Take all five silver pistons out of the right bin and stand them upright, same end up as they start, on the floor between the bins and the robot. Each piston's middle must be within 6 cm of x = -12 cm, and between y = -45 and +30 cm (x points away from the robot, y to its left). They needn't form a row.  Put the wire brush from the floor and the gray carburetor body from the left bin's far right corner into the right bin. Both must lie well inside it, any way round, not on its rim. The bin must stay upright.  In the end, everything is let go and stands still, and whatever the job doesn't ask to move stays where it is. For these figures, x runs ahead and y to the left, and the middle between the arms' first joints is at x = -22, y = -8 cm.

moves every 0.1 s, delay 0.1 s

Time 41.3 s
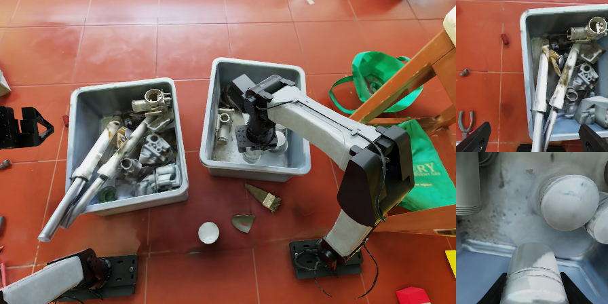C568 R525657316501600494599500514056 L405605302497590543599498511094

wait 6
R500494501502500501490
R500487501503500502490
R500477501505500503490
R501468500507500504490
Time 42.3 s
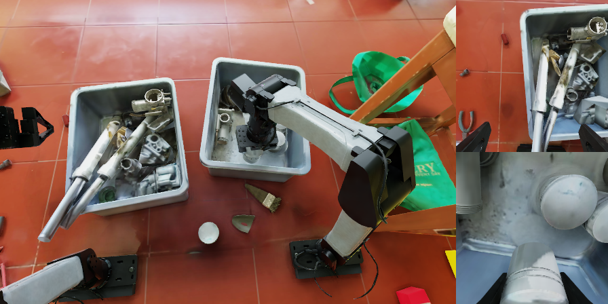C568 R525655316500600495599501514056 L405605302497590543599498511094

R507450494511499506490
R513437488514498508490
R526436477517496507490
R536443468518494506490
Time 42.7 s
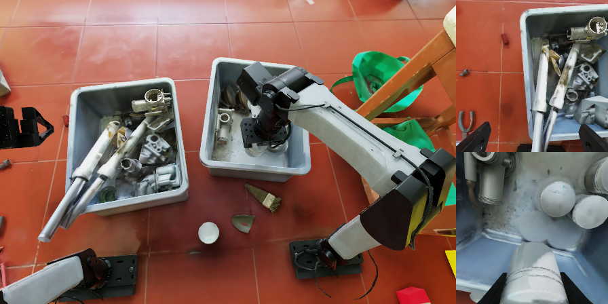C568 R527636314489599510598509517056 L405605302497590543599498511094

R541468464515494501490
R540488468511494498490
R536500475508495496490
R534508478507495496490
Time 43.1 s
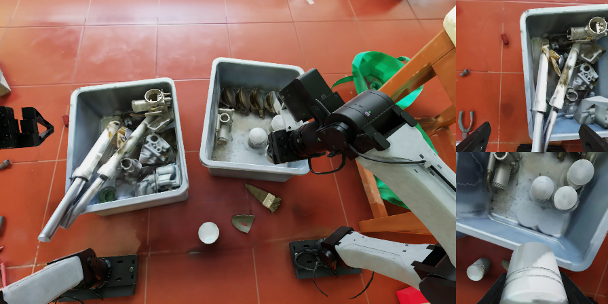C568 R540625301484596524596510524056 L405605302497590543599498511094

R534510477507495496490
R533511476507495496490
R531516478505495496490
R529523480503495495490
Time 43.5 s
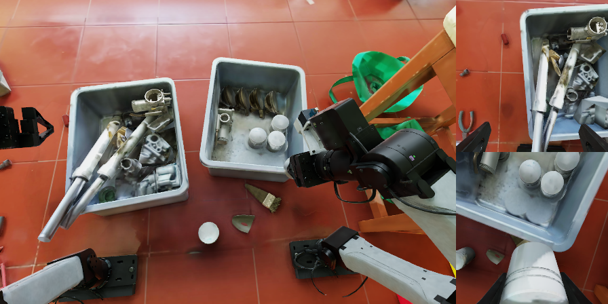C568 R550627291484594530595507529056 L405605302497590543599498511094

R528529481500495495490
R523535483497495495490
R519538486495495495490
R515542487493495495490
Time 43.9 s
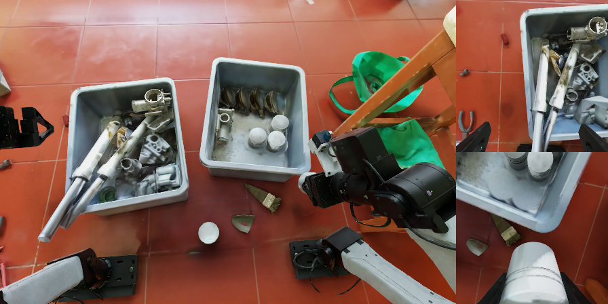C568 R560636284489595528595502532056 L405605302497590543599498511094

R510544491491495496490
R506545495490496496490
R503545498491496497490
R501546501490497497490
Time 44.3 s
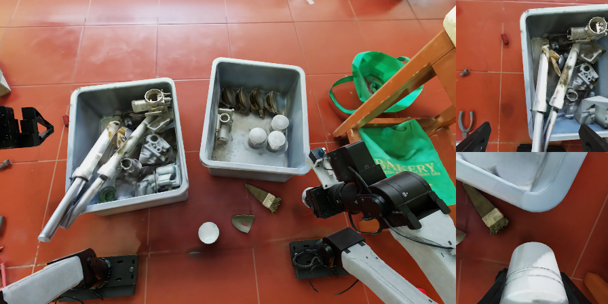C568 R565649279495599516594499535056 L405605302497590543599498511094

R500544502491498498490
R498539504492498498490
R498533504494499499490
R497523505497499500490
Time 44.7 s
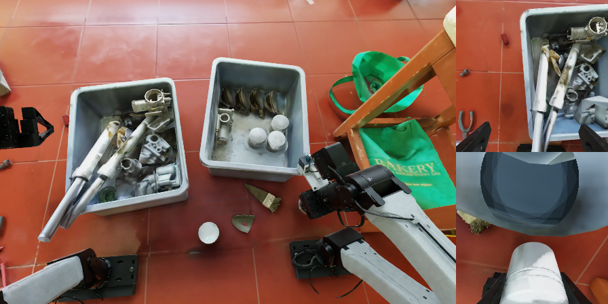C568 R565661280499600505593499536056 L405605302497590543599498511094

R499523501496500499490
R501523495493500499490
R502524491491500498490
R504524486490500497490
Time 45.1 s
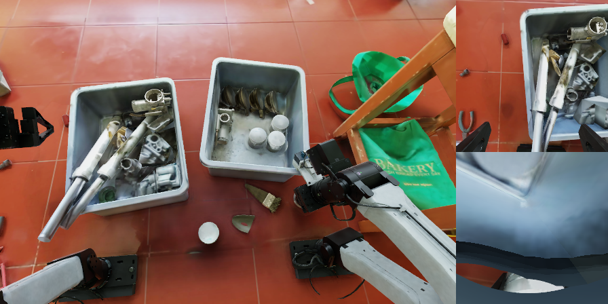C568 R563664285497600509593499536056 L405605302497590543599498511094

R505525481488499496490
R507525477487500496490
R509526475485501495490
R510525473485501495490
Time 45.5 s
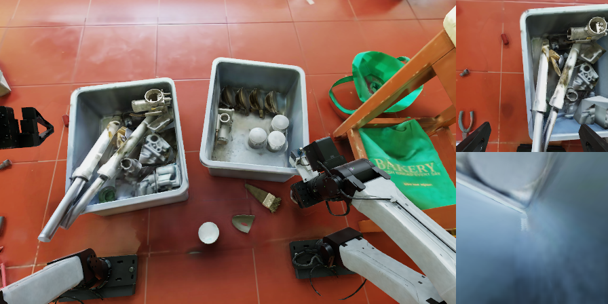C568 R562668286497600507593500537056 L405605302497590543599498511094

R510519473487501495490
R511518471486501495490
R511517471486501495490
R511517471486501495490
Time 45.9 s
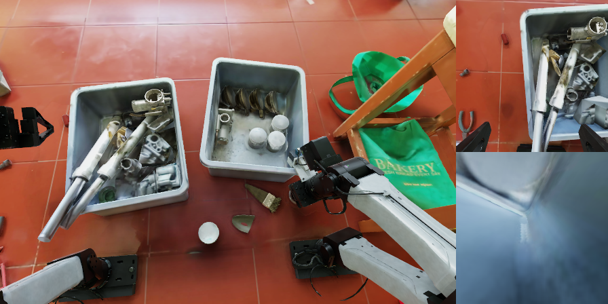C568 R562668287497600507593500537056 L405605302497590543599498511094

R511516471487501495490
R511516472487501495490
R511515471487500495490
R511514470487500495490
R511514470486500495490
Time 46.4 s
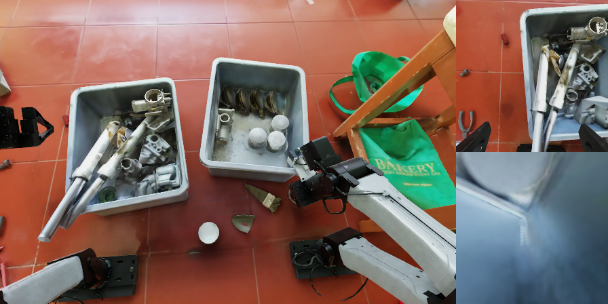C568 R562668287497600508593500537056 L405605302497590543599498511094

R511514470486500495490
R511514470486500495490
R511514470486500495490
R511514470486500495490
R500500500500500500490
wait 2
R501502498
R501502498
R500496501502500501490
R499491504506500502490
R498485505509500504490
R497481509513500505490
R497481508513500505490
R497482506512500505490
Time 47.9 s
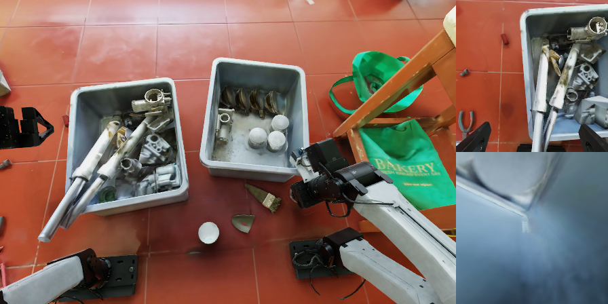C568 R562664287494599515593500537056 L405605302497590543599498511094

R500483500510500504490
R501483496509500503490
R502483493508500503490
R503484492508500503490
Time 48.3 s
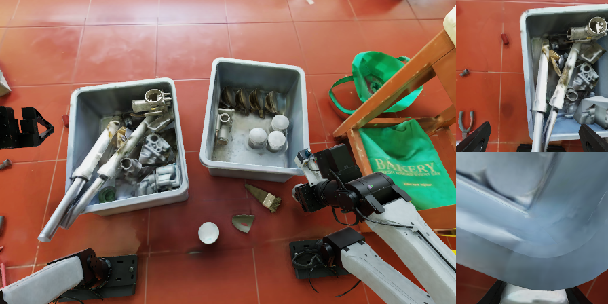C568 R563659285491597522593500537056 L405605302497590543599498511094

R503483496506502502490
R502481500503503501490
R504480503499510500490
R506478506497517499490
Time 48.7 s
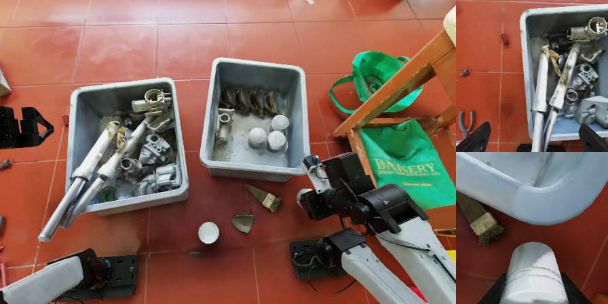C568 R565656281492597521593500536056 L405605302497590543599498511094

R509483506495523499490
R511488505494526498490
R512493503494526499490
R512495503494526499490
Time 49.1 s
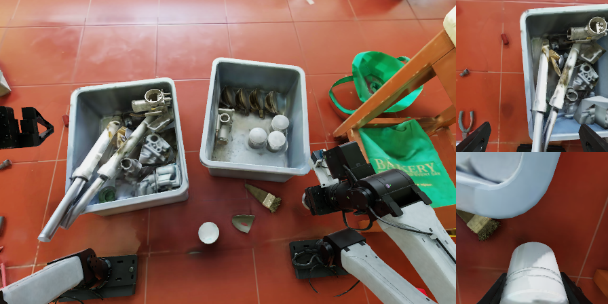C568 R568653279498599510599500515056 L405605302497590543599498511094

R512499504495526500490
R511503504494526500490
R509515504495524501490
R507523505497520502490
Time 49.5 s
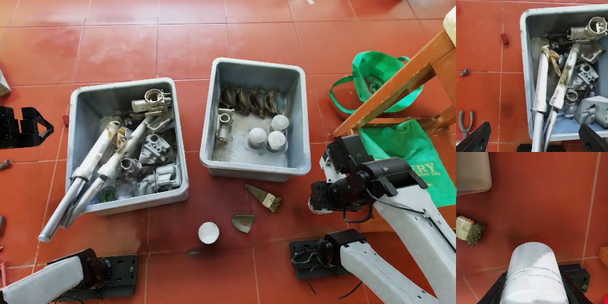C568 R573657278502600496599497488056 L405605302497590543599498511094

R505528505498517502490
R502525507501513503490
R499520512504509502490
R498517513506506502490
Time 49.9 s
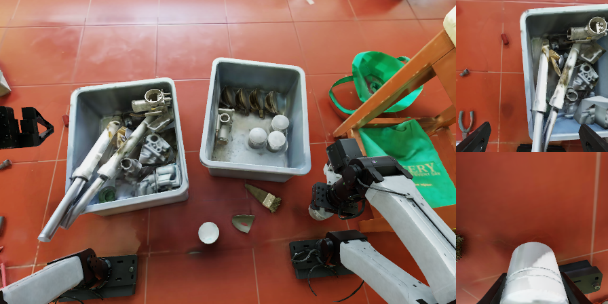C568 R575665276501599489597496477056 L405605302497590543599498511094

R497514513506504502490
R498512512506503502490
R498510512506503501490
R498510511506503501490
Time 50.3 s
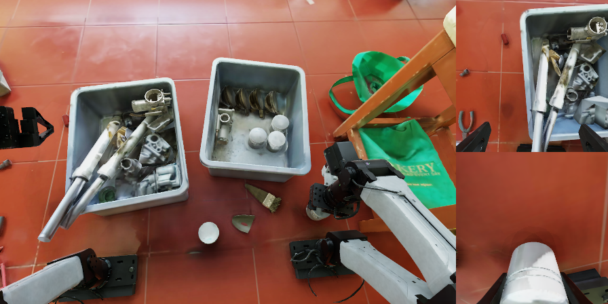C568 R574669276500599490597497476056 L405605302497590543599498511094

R498510510505502501490
R498510510505502501490
R498507510505502501490
R498504510505502501490
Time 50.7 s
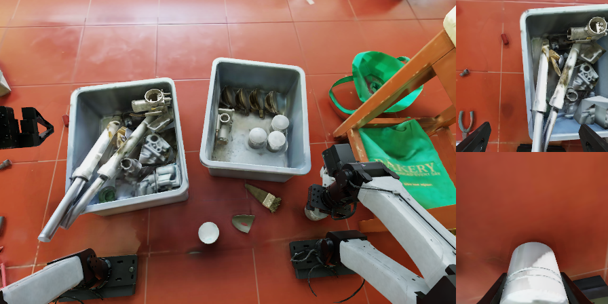C568 R574672276500599490597497475056 L405605302497590543599498511094

R498501510505502501490
R498501509504502501490
R498500508504502501490
R498500508504502501490
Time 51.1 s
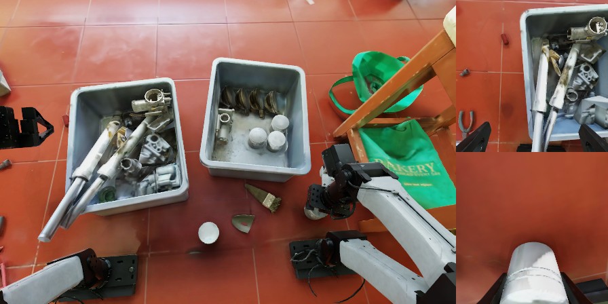C568 R574672277500600491597497475056 L405605302497590543599498511094

R498500507504502501490
R498500507504501501490
R499500506504501501490
R500500502
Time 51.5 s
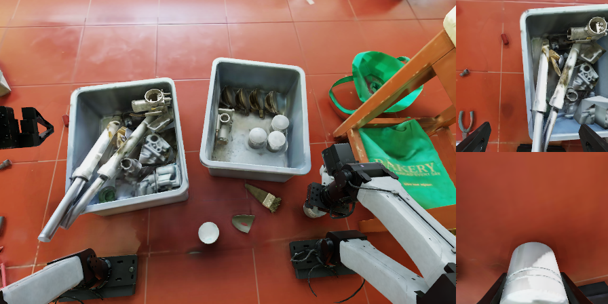C568 R574672279499600494596499474056 L405605302497590543599498511094

hold
R501500498
R501500498
R501500498
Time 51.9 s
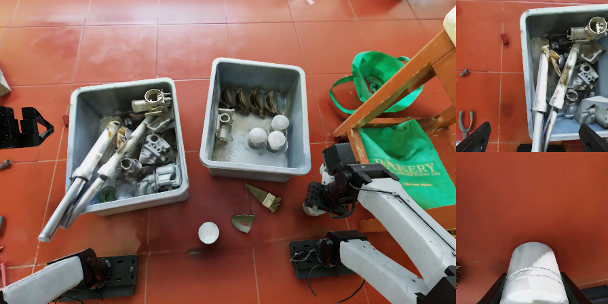C568 R574672279499600495596500473056 L405605302497590543599498511094

R500500498
R500500498
R500500498
R500500498
R500500498
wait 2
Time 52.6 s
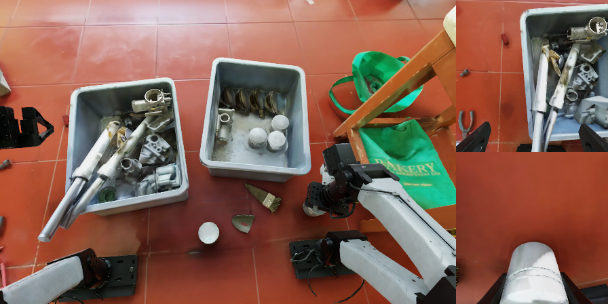C568 R574672279499600495596500473056 L405605302497590543599498511094

hold
hold
hold
R500500500500500500514
R500500500500500500514
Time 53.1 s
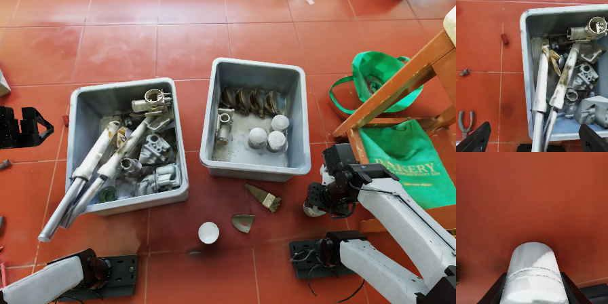C568 R574672279499600495596499473056 L405605302497590543599498511094

R500500500500500500513
hold
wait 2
R500491501503500500500
R500482501506500501500
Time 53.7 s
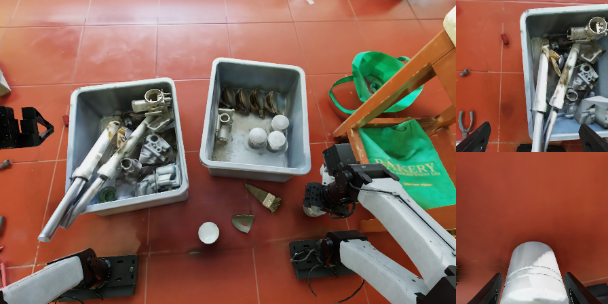C568 R574672279499600495596499473069 L405605302497590543599498511094

R500470502510501501500
R499462504513501502500
R497448507517499502500
R495438508520497503500
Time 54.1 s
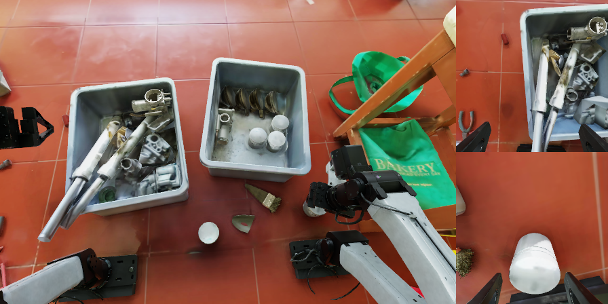C568 R574662280497600509596505473069 L405605302497590543599498511094

R491434513521493503500
R487437516520488502500
R481449522515482501500
R477457528513479501500
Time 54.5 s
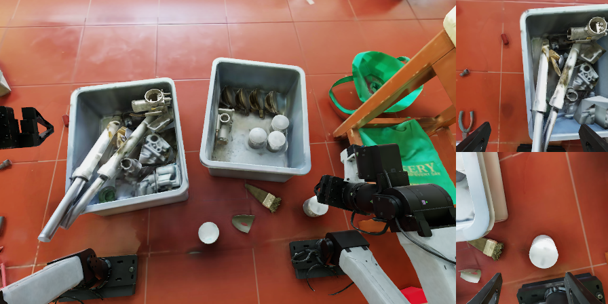C568 R571641284493595532598513484069 L405605302497590543599498511094

R474468534510476500500
R472475539509474500500
R470482543509472499505
R468485546509471499505
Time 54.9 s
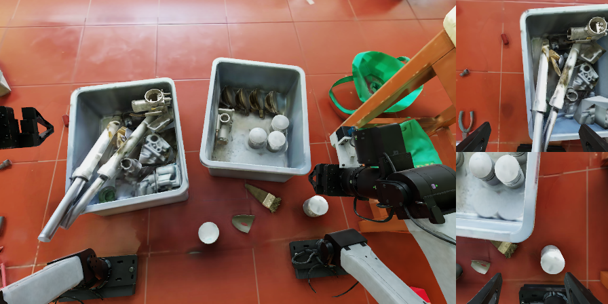C568 R564635292486594531599512507071 L405605302497590543599498511094

R466489548509470499500
R466492549509470499500
R466496549508470499500
R466497548508470498500
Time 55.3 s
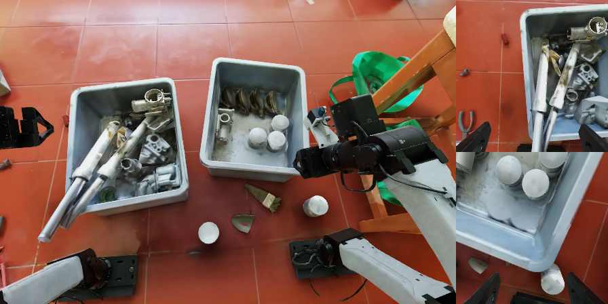C568 R555637303482595524594509534073 L405605302497590543599498511094

R465498547508470498500
R465501546508470498500
R467503545508471498500
R467505544508471498500
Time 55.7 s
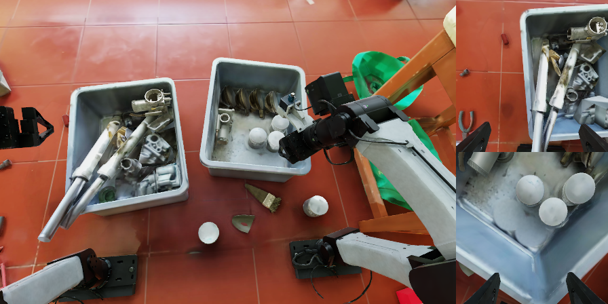C568 R546640315480596518581505559073 L405605302497590543599498511094

R467508543508471498500
R467511542508471498500
R469516540508473499500
R472517536508475499500
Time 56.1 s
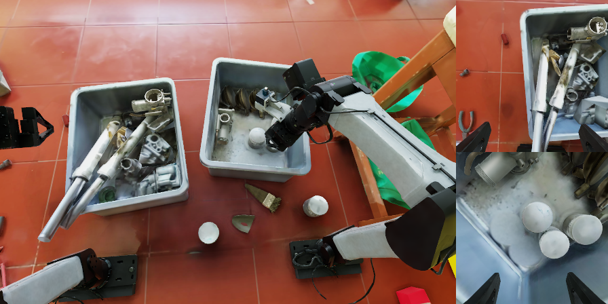C568 R539646326481597514563501578073 L405605302497590543599498511094

R477512528507481500500
R482511522507486501500
R485511518506490502500
R488513516505493502500
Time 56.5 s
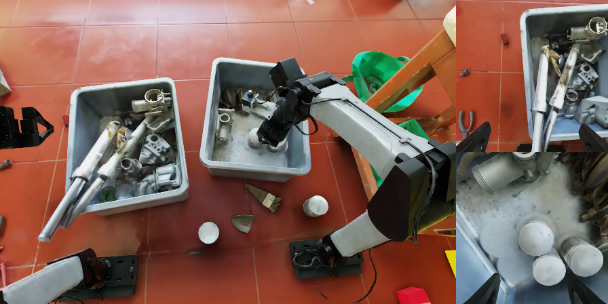C568 R535652331481597514551498586073 L405605302497590543599498511094

R489516512504494502500
R490515509503495502500
R491514508503495502500
R490512508502496502500
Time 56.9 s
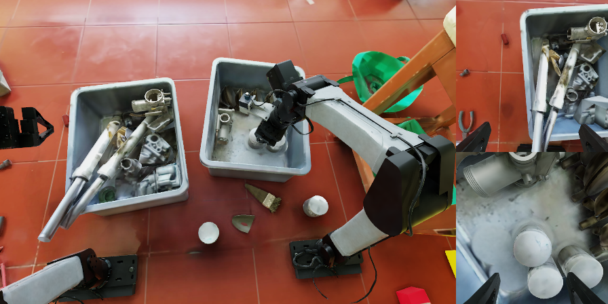C568 R534656332480597515548497587073 L405605302497590543599498511094

R491512507502496502500
R491513507502496501500
R491512506502496501500
R492510505501497501500
